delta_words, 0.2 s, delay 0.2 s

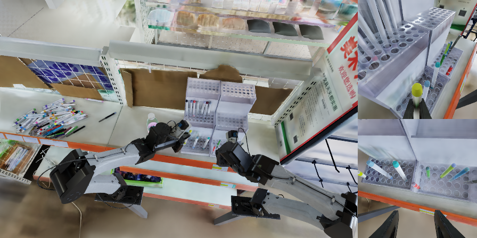R 210 778 325, -18 76 62, 98 19 5, 48. L 58 765 403, 79 40 47, 51 0 -86, 9. Camera 926, 2 84 54, 100 -2 0

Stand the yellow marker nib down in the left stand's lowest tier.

R right 0 tipaway 0 open 1 L left 4 down 15 near 2 tipaway 0 close 6
